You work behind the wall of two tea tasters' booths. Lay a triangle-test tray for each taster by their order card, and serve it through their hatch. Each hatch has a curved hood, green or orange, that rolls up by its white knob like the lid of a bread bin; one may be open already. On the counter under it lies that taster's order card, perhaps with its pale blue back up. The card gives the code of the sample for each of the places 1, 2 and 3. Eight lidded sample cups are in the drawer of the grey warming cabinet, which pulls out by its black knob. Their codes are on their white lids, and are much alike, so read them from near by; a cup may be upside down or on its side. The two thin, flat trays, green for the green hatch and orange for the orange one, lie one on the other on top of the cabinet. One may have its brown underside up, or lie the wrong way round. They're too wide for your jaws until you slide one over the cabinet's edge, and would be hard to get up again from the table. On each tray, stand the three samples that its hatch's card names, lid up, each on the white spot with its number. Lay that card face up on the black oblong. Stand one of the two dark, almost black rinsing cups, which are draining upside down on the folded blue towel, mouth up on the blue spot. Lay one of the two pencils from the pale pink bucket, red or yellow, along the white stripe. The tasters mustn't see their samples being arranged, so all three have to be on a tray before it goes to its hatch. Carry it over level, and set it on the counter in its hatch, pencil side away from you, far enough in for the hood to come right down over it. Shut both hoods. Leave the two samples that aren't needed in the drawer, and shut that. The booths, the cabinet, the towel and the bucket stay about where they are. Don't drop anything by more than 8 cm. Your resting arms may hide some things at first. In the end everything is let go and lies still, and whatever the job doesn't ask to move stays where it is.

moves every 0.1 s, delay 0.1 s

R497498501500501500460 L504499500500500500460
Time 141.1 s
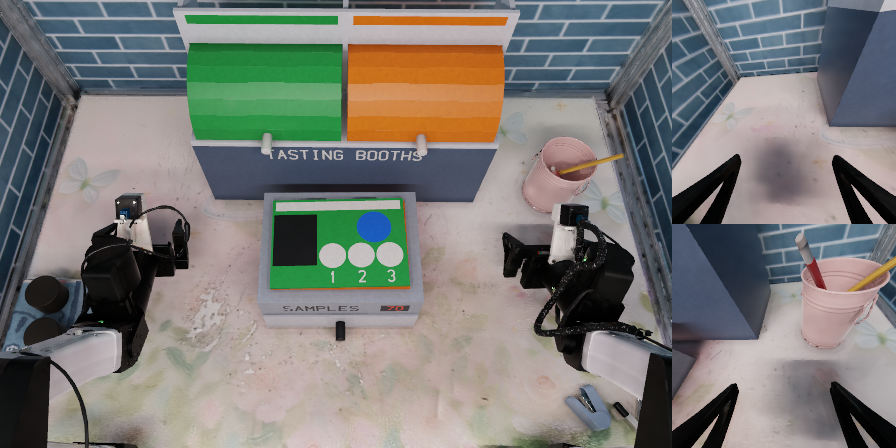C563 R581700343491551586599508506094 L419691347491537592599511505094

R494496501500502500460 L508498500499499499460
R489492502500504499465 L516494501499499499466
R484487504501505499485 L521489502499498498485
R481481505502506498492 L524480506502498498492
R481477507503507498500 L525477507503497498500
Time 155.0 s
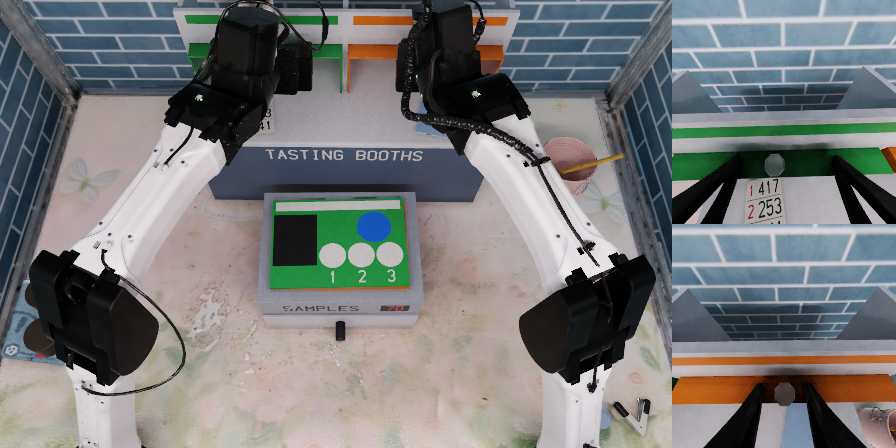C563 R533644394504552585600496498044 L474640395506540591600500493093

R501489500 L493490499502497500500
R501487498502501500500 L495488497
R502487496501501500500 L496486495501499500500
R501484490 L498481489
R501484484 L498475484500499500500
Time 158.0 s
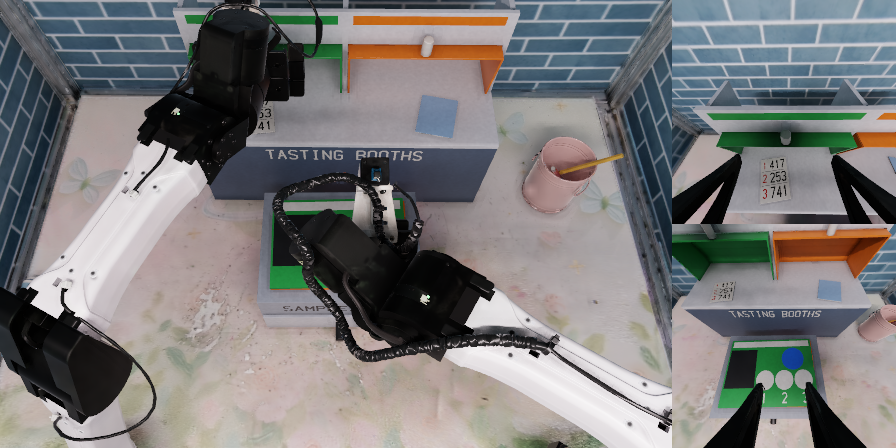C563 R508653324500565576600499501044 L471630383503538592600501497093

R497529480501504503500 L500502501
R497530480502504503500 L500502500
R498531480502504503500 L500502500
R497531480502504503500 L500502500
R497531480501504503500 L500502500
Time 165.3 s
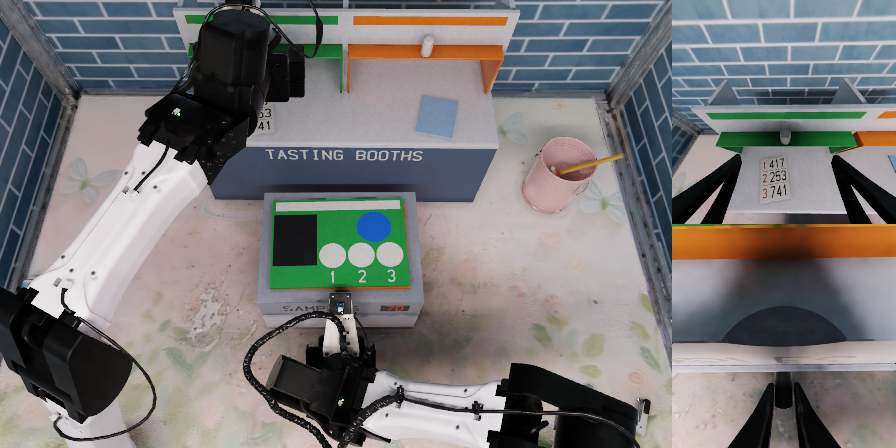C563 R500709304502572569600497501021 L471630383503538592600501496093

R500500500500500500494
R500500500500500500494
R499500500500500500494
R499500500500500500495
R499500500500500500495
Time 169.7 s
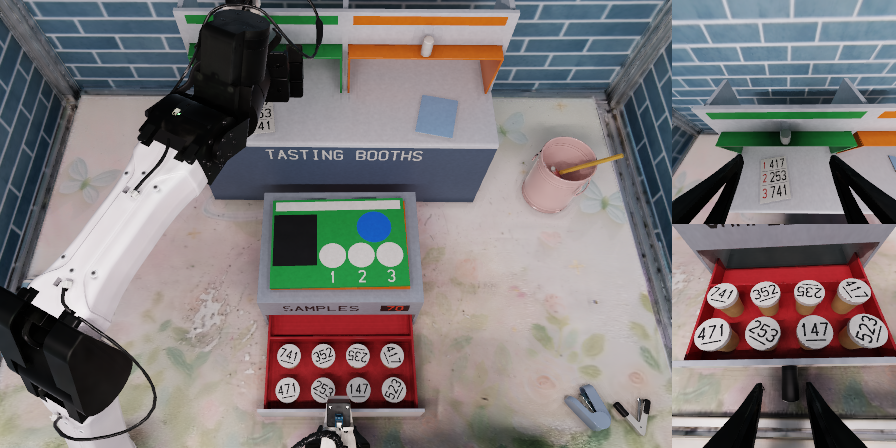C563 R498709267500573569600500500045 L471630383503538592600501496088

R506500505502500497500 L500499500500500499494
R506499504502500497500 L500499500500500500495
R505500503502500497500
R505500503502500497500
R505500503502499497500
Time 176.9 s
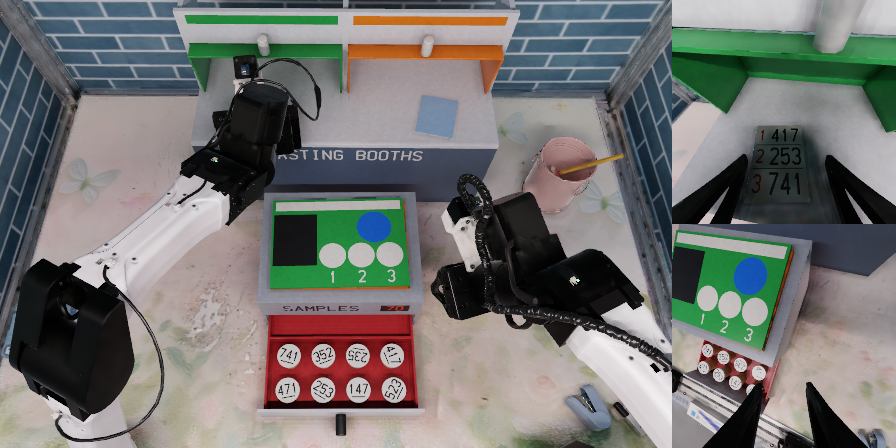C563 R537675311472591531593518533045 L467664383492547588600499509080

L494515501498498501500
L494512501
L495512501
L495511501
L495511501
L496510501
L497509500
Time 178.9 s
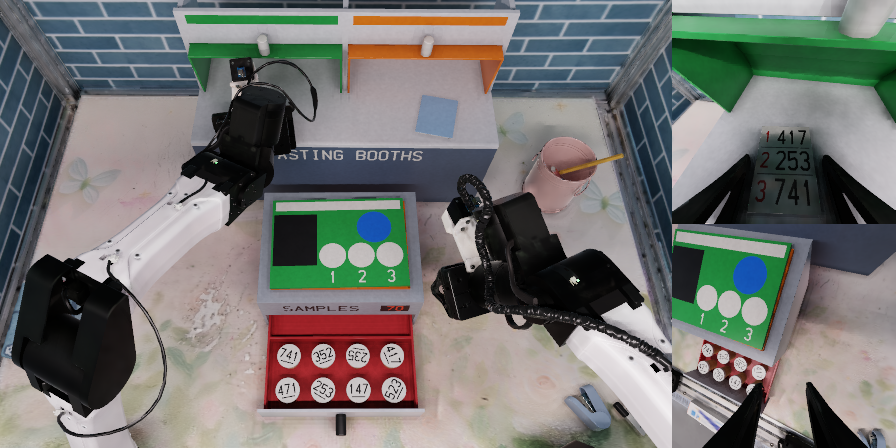C563 R537675311472591530593518533045 L465665384489546588599499512073

L503508497497501501494
L504508497497502501494
L505508497497502500494
L506507497497502500494
L507507497497503500494
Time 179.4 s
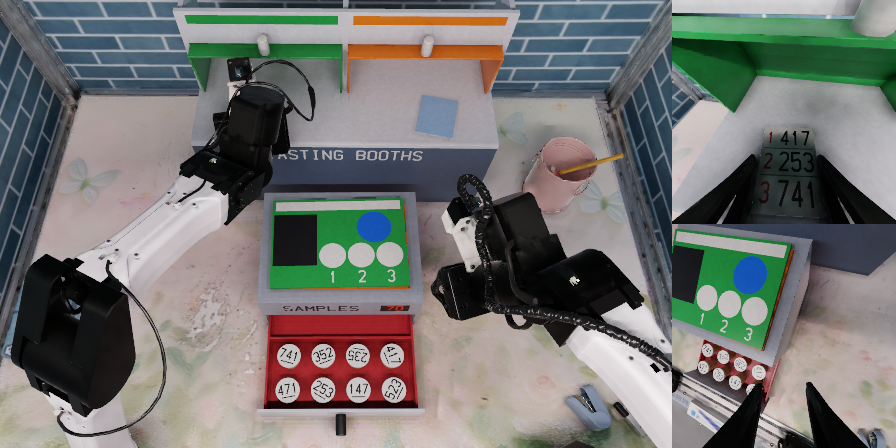C563 R537675311472591530593518533045 L463665384487546588599501514062

L507507497497503500494
L508507497497503499494
L508507497497503499495
L508507497497503499495
L508507497497503499507
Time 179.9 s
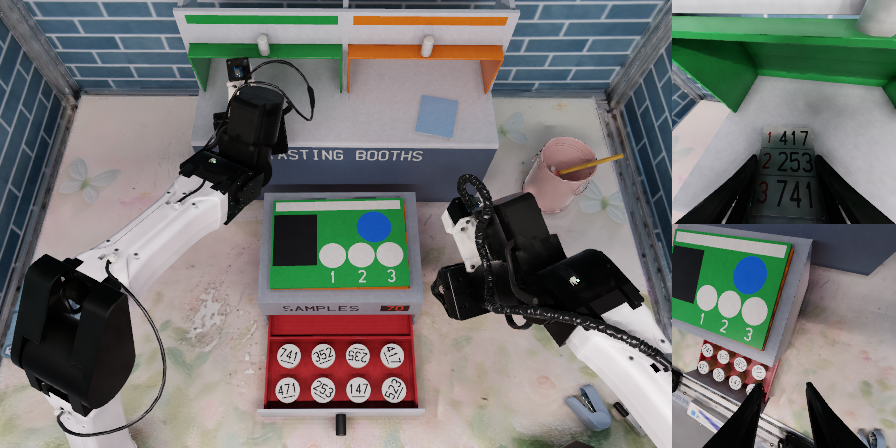C563 R537675311472591530593518533045 L463665384487546588599501514059

L508507497497503499500
L508507497497503499500
L508507497497503499500
L508505496496503500500
L507503496496503500500
L508493496496503500500
L508482496497503500500
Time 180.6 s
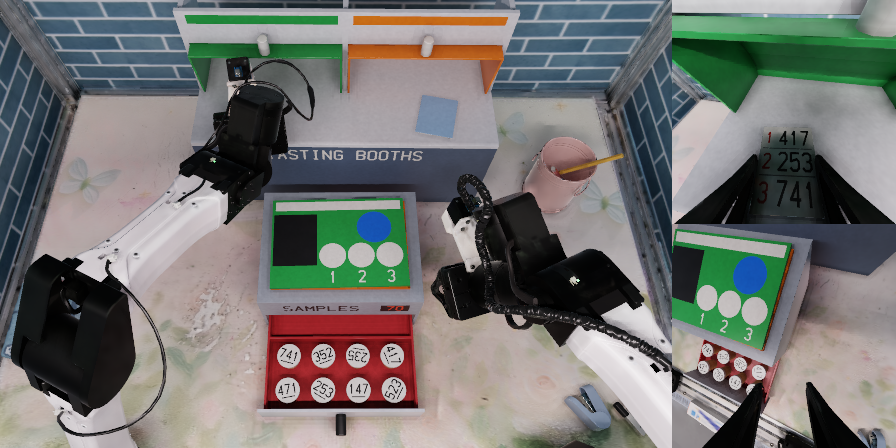C563 R537675311472591530593518533045 L463665384487546588599501514059

L508480497498503500500
L508479498
L507480500503502499500
L507480501504502498500
L507481501505502498500
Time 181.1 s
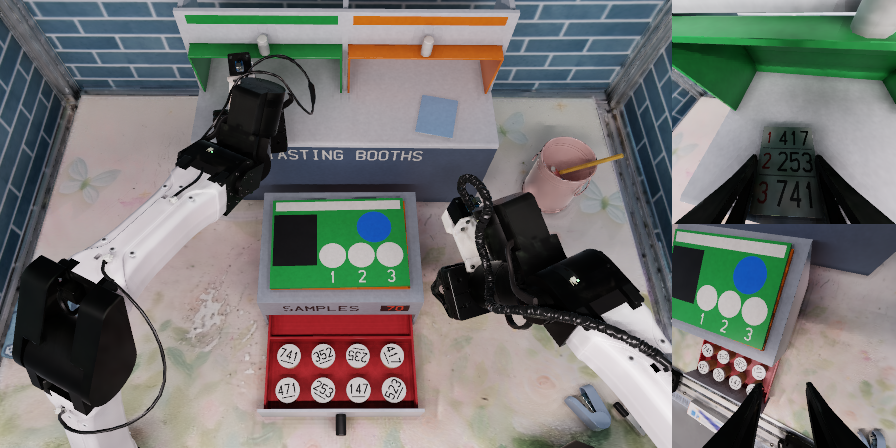C563 R537675311472591530593517533045 L463665383488551585599503513059

L507481501505502498500
L507481501505502498500
L507481501505502498500
L507481501504502498500
L506481501504501498500
L504481502504501499500
L503482502505500499500
L502483503506500499500
L501483502505499499500
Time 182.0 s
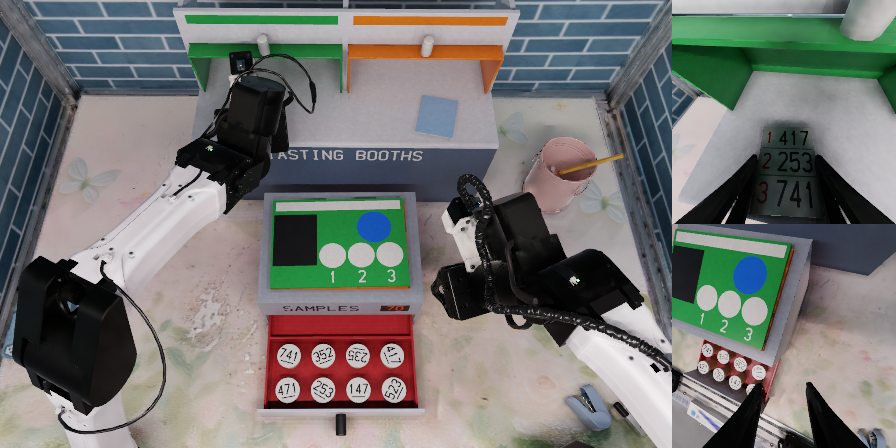C563 R537675311472591530593517533045 L464664383490552585599502511059

L500484503505499499500
L499484503505499499500
L499488502504499499500
L498492501503499500500
L498496501
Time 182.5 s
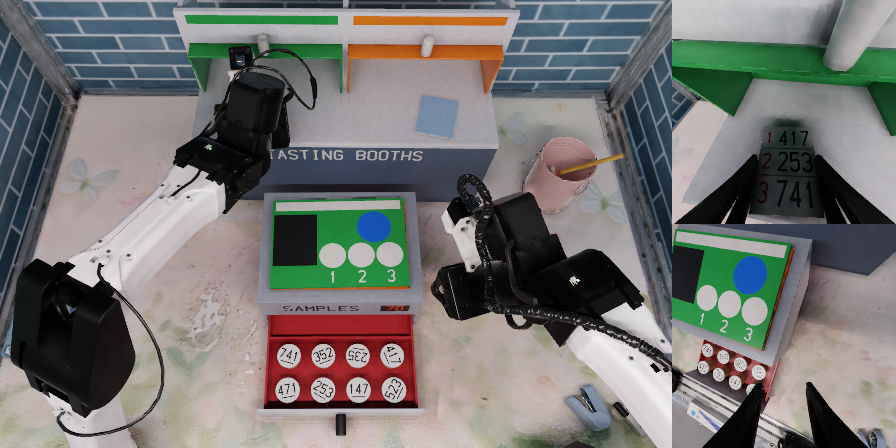C563 R537675311472591530593517533045 L465661383491550586599501511059

hold
L499502500
L499503499
L500503499
L500503499
L500503499
L500503499
L500503499
L502502495
L503501491
L506499482
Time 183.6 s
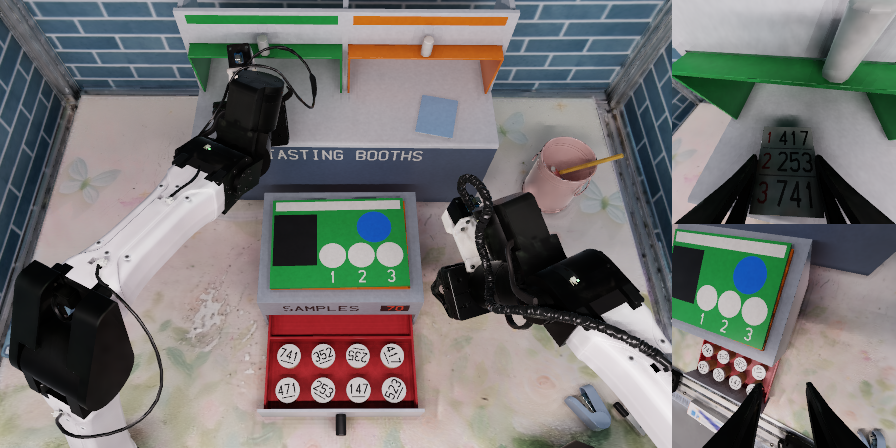C563 R537675311472591530593517533045 L465660383490548587599501511059

L508497475
L510496469
L510496466500499499500
L509500464
L508504464498499499500
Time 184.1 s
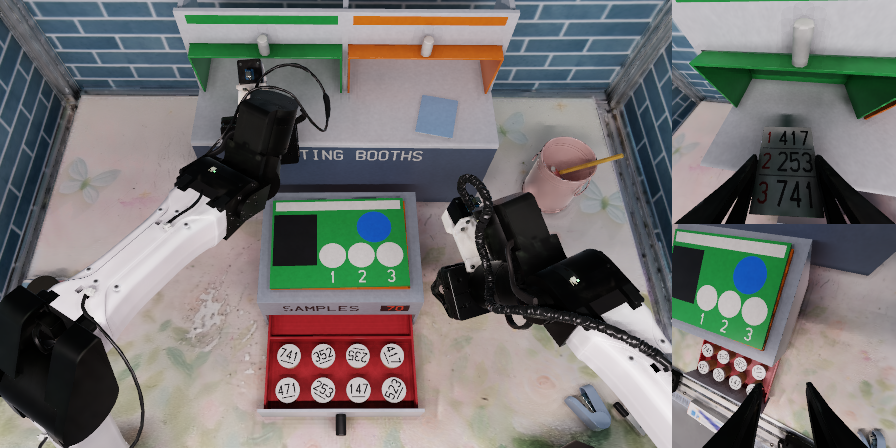C563 R537675311472591530593517533045 L470656372492546588600501508059

L507508464
L507511463498499499500
L507515463
L508517464499499499500
L508520465
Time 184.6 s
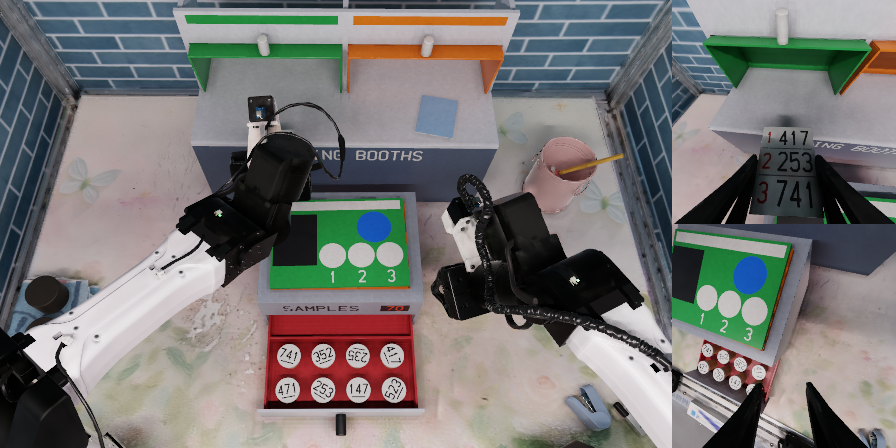C563 R537675311472591530593517533045 L475656357495546589600499506059

L508522465499499499500
L508523467
L506521471500499499500
L503518478
L501516482
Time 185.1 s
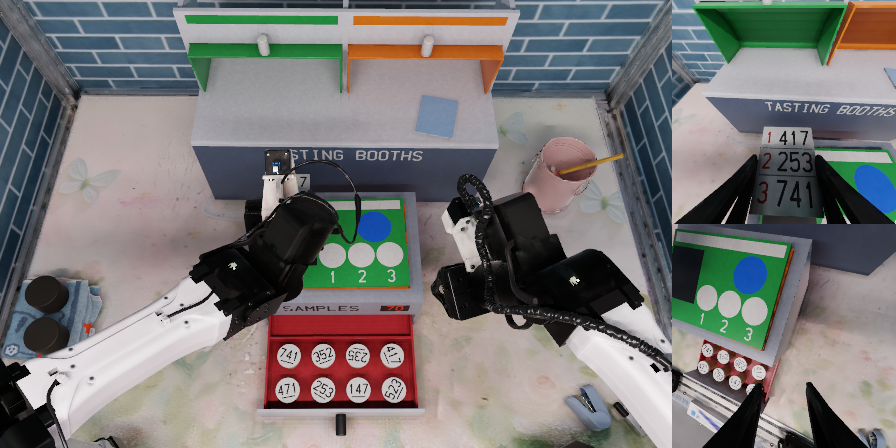C563 R537675311472591530593517533045 L480664343498547588600500502059

L501513486
L500513487500498499500
L499512489
L498511491
L499510492
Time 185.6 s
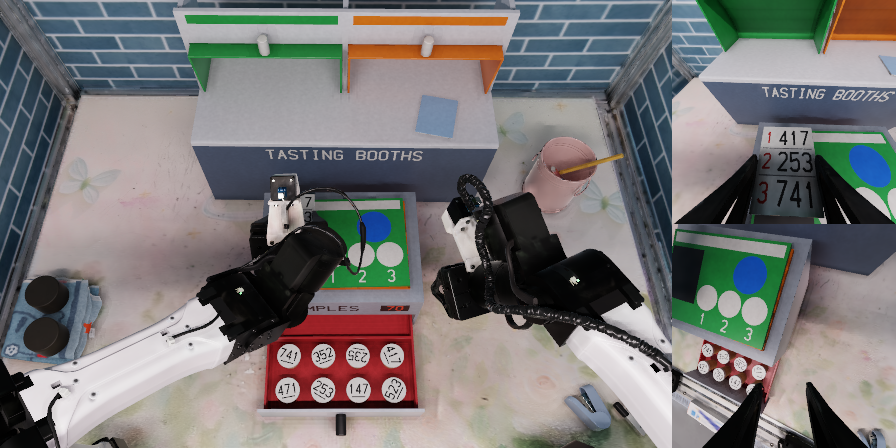C563 R537675311472591530593517533045 L482667337499546589600499502059

L499510492
L498510493
L497510494498499501500
L496510495
L496510496
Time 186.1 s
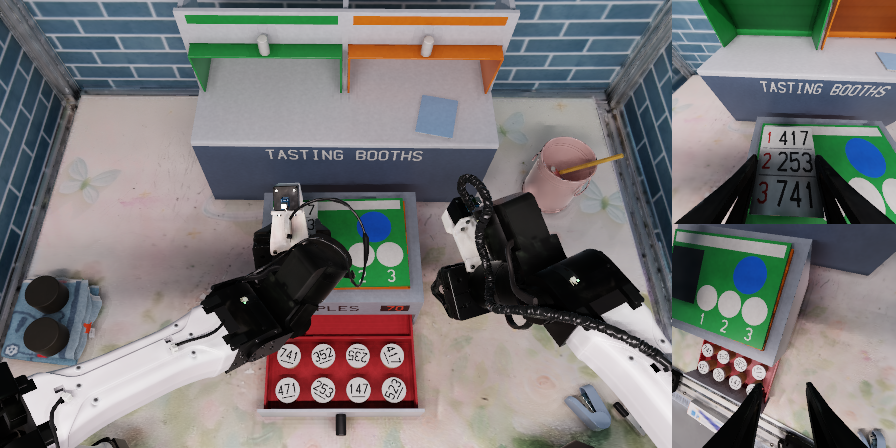C563 R537675311472591530593517533045 L483669335499546589600499502059

L497509497
L497508498
L497508498
L497508498
L497508498
L497507498
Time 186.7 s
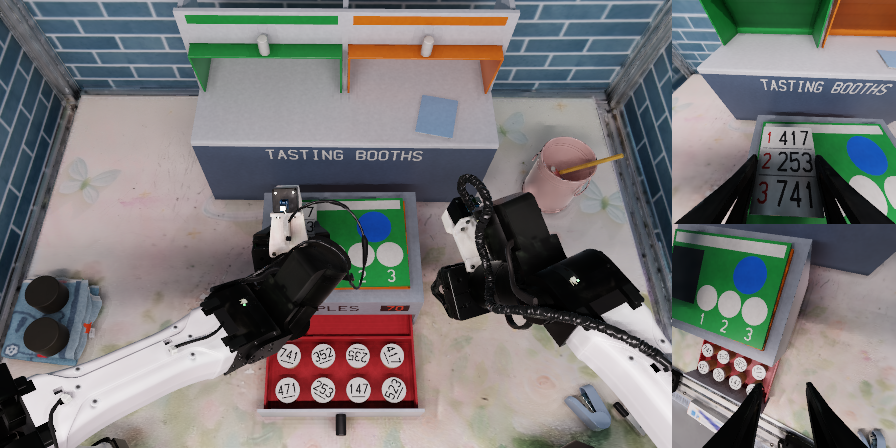C563 R537675311472591530593517533045 L482670334499546589600499502059

L498505499
L498504499
L498504499
L499504499
L499503499
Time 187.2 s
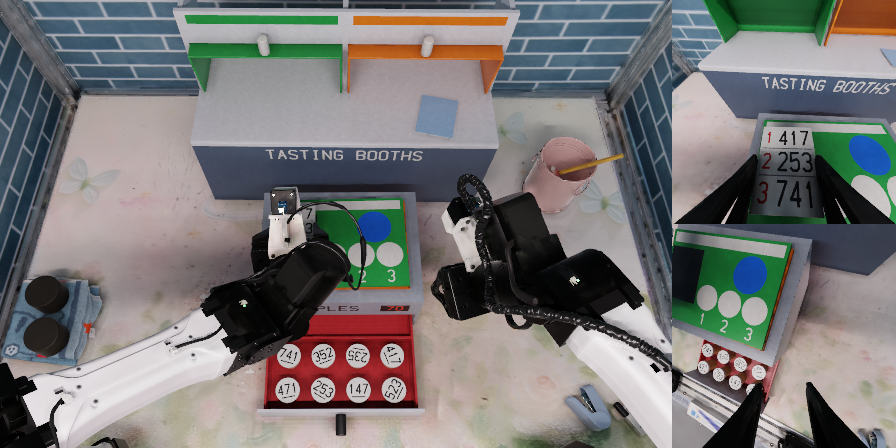C563 R537675311472591530593517533045 L482670334498547588600498503059

L499502500
L499502500
hold
hold
hold
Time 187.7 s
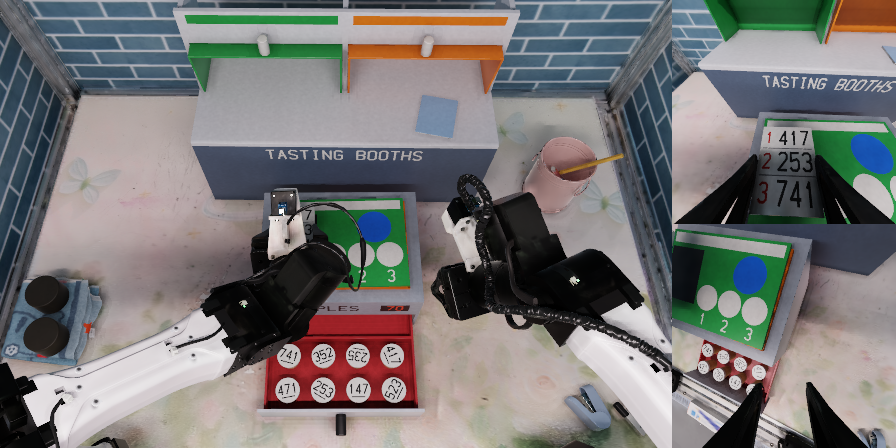C563 R537675311472591530593517533045 L482671334498547588600499503059

hold
L501504502501500500500
L502507503502500499500
L501512503
L502513502
L502510503
L503506503
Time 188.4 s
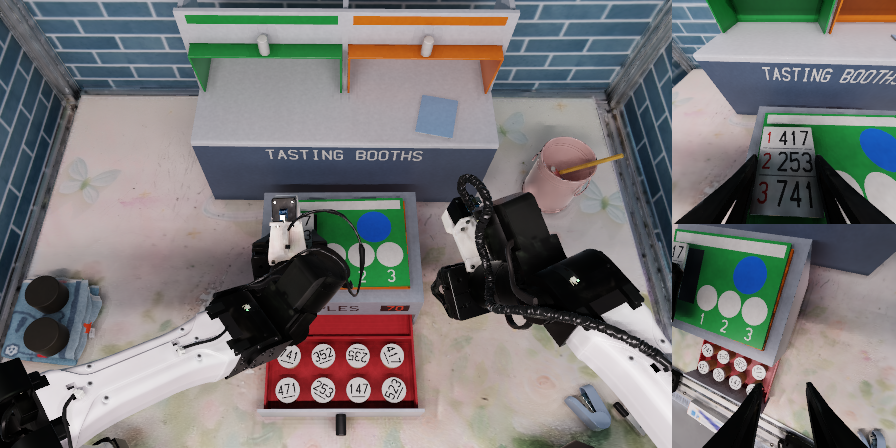C563 R537675311472591530593517533045 L481675333497548588600500503059

L503505504502500498500
L503503503
L501504502
L500505501501500500500
L500504501
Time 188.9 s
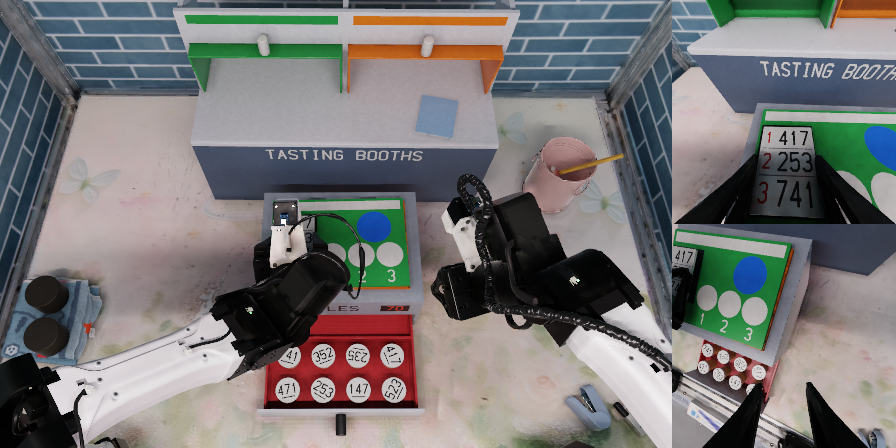C563 R537675311472591530593517533045 L481678333498547588600500503059

L501502502
L501500502
L501500502
L501500502
L502500502
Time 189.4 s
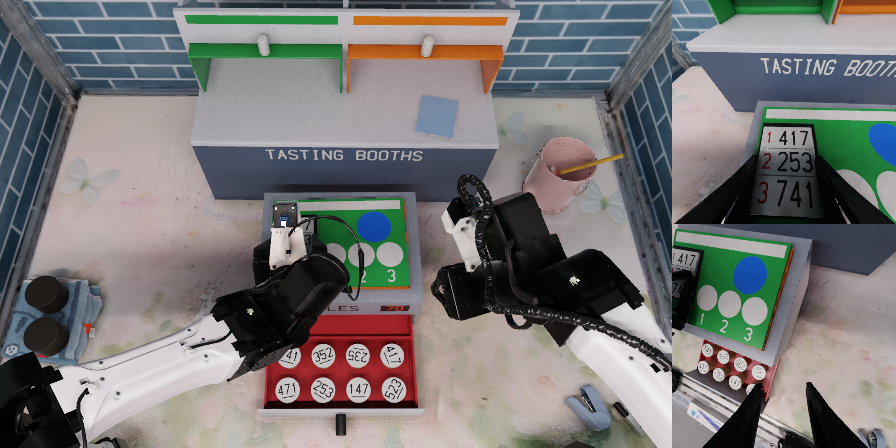C563 R537675311472591530593517533045 L481679333497548588600500503059

L501500502
hold
hold
hold
hold
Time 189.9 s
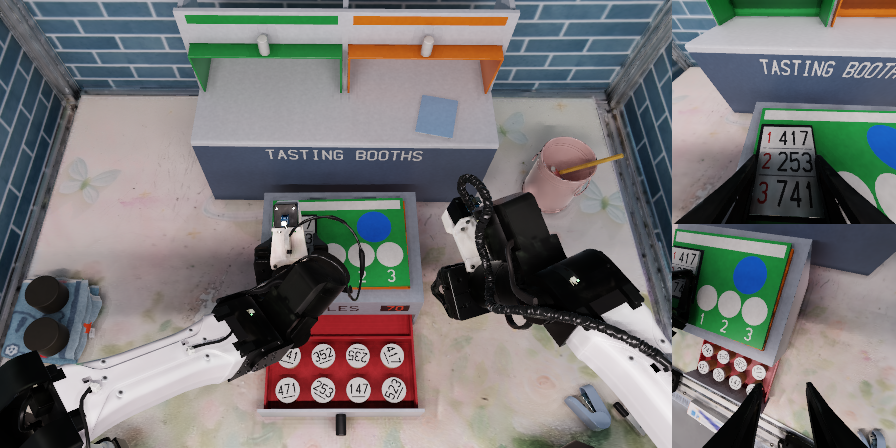C563 R537675311472591530593517533045 L481679334498547588600499503059

hold
hold
L500500500500500500531
L500500500500500500531
L500500500500500500517
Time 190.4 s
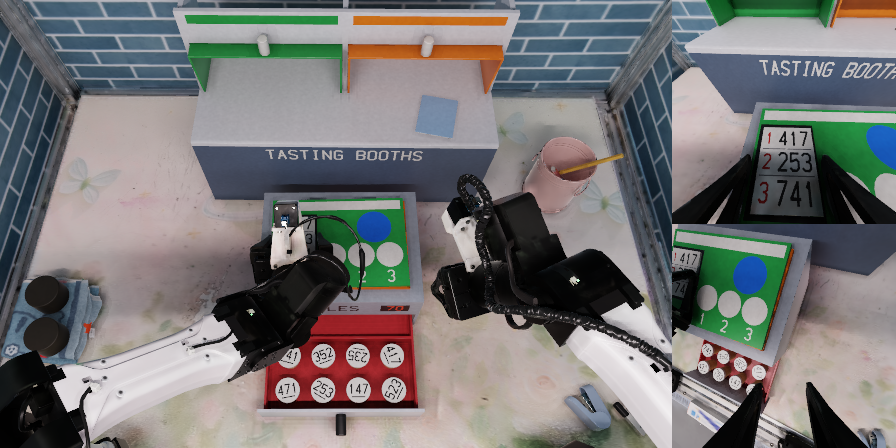C563 R537675311472591530593517533045 L481678334498547589600500503081

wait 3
R498502499502501500500 L500499499
R495503499504502500500 L499498499499500501500
R491507496508504499500 L498494498
R488511493511505499500 L497489498497500503500
R486513490513506499500 L498485499498500501500
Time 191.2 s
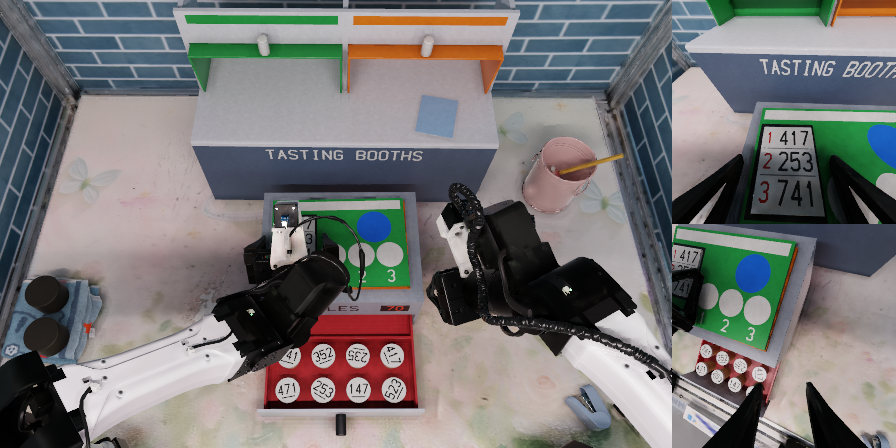C563 R535677309473590533593515534045 L481679334497547588600501503089

R486513490514508499500 L500481500500500499500
R485516488515508499500 L501482500
R485519485515508500500 L502482500502501497500
R486521484514507500500 L503481501502501497500
R488518487513507500500 L503481501502501497500
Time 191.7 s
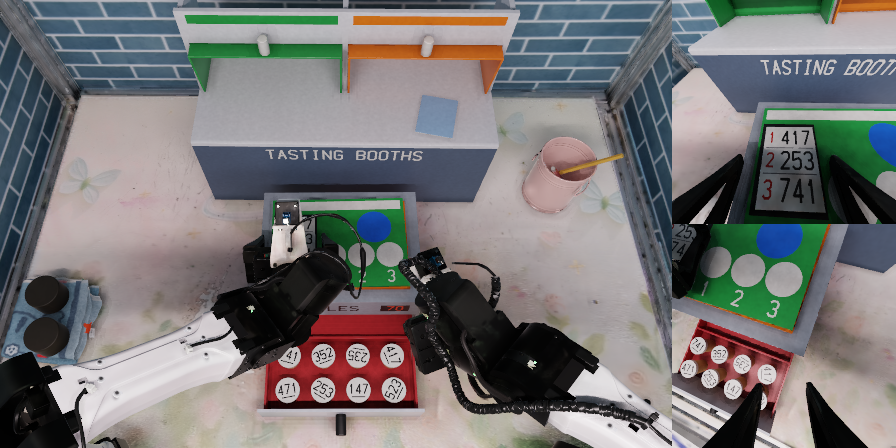C563 R527686299477587544593506536045 L481678333496548587600503503089

R491511493512508501500 L503482501502500497500
R494508496511508502500 L502484501502500497500
R496508497509507501500 L502484501502500497500
R497509497508506500500 L501485501502500497500
R498509497507505500500 L501485500502500497500
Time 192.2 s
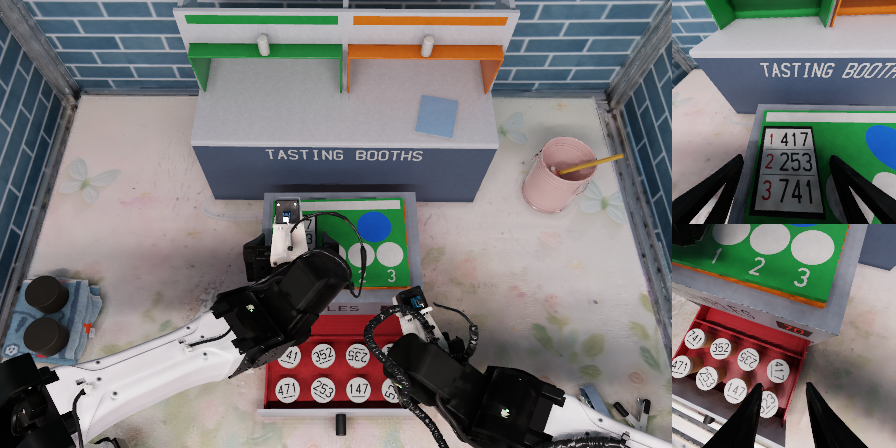C563 R523691293479582553593501536045 L481677334497548588600502503089

R499509498506504500500 L501487500501500497500
R500508499505504500500 L501491500
R500507499504504499500 L501497500
R501506500504503499500 L500502499
R502508499503502498500 L500503499
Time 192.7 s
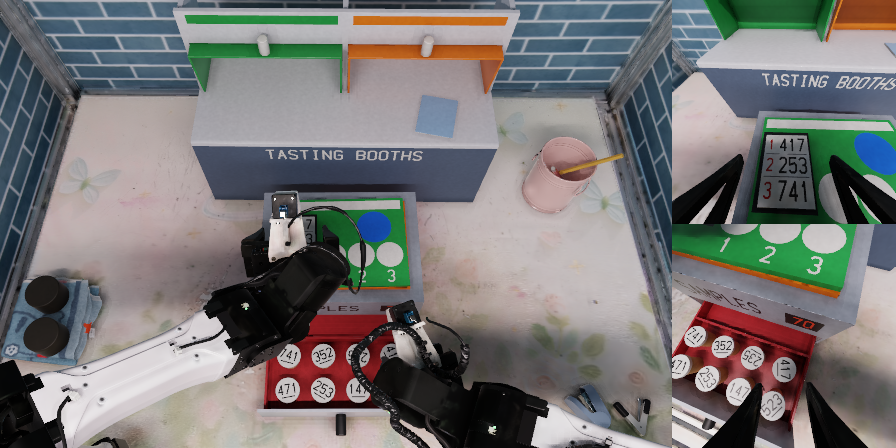C563 R520694291479580557594500535045 L481672334498546589600500503089

R503509498502501498500 L501502500
R504508498 L501502500
R504506500
R504504501502502499500 L501502500
R504504502502502499500 L501502500
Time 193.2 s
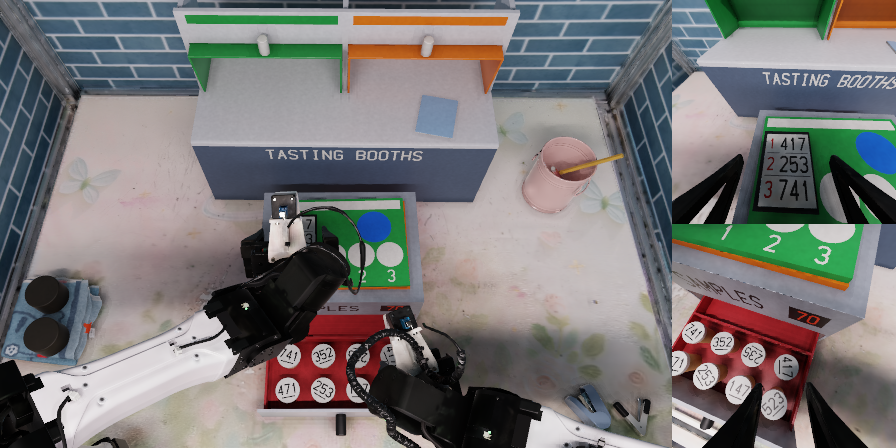C563 R520695290480580557593499536045 L481673334498547588600500503089

R504504502502502499500
R504504502502502499500
R504503501
R502502501
hold
hold
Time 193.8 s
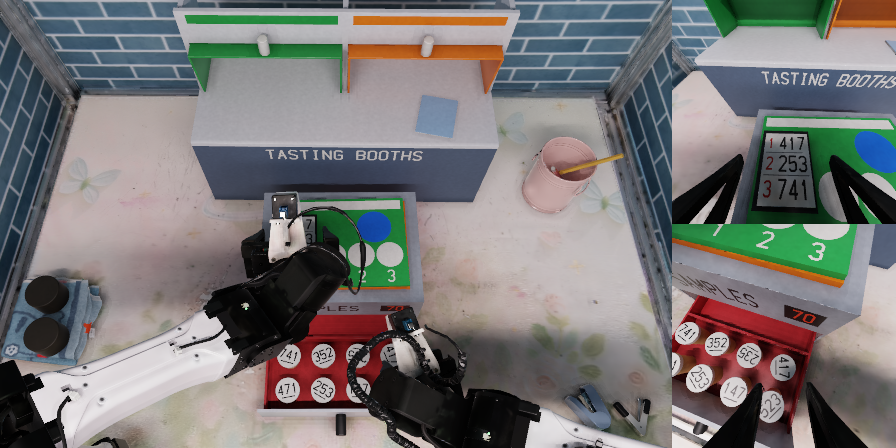C563 R521696290481579558594497534045 L481673334498547588600500502089

hold
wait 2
R496502502500498501508
R492504504501496502508
R492509507501494501500
R492510507500493501500
